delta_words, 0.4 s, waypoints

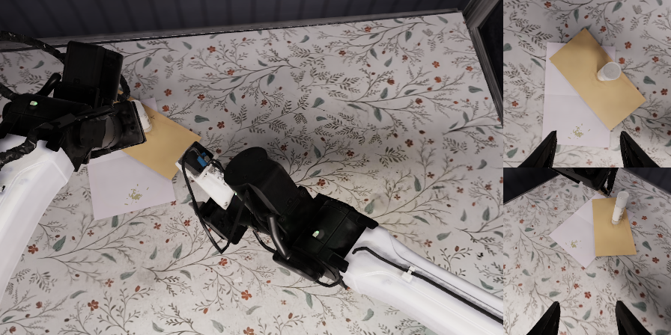R -65 595 172, -66 65 38, 53 5 84, 53. L -225 607 282, -13 91 40, 95 0 30, 59. Camera 765, 1 94 34, 100 -1 0

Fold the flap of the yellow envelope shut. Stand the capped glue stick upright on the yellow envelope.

R right 0 open 1 L down 3 away 1 tipaway 0 open 1
